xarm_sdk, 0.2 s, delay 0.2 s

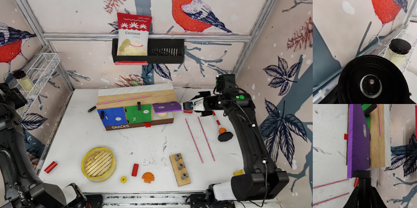R 342 -200 318, 48 57 -67, 77 10 63, 17. L 306 541 410, 72 61 -32, 65 -76 0, 67. Camera -116 -31 883, 63 -2 -77, -1 -100 2
right.set_servo_cartesian([341.6, -199.6, 318.1, 136.5, -22.8, 117.7])
right.set_gripper_position(159)
left.set_servo_cartesian([306.4, 540.9, 410.3, 179.9, -71.2, 40.3])
left.set_gripper_position(631)

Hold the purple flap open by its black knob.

right.set_servo_cartesian([341.5, -199.6, 318.1, 136.5, -22.9, 117.6])
right.set_gripper_position(0)
left.set_servo_cartesian([293.1, 529.8, 411.1, 180.6, -69.6, 39.7])
left.set_gripper_position(642)
